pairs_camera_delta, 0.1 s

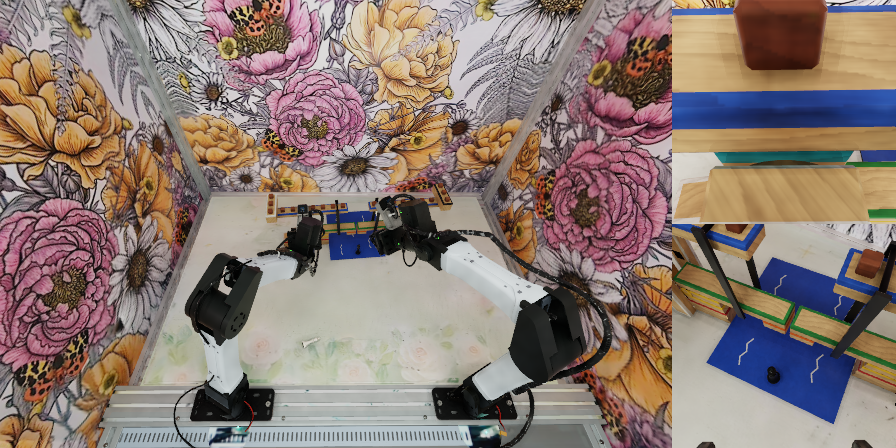R 134 29 860, -40 -8 91, 86 -38 34, 64. L -103 21 972, -9 -36 93, 100 -7 7, 33. Camera 866, 1 -64 -77

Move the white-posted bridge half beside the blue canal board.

R: position x=+0 y=+0 z=+0 rotation rx=+0.0 ry=+0.1 rz=+0.0 grip=+1 | L: position x=-4 y=+26 z=+14 rotation rx=-5.2 ry=-1.5 rz=+2.1 grip=+22
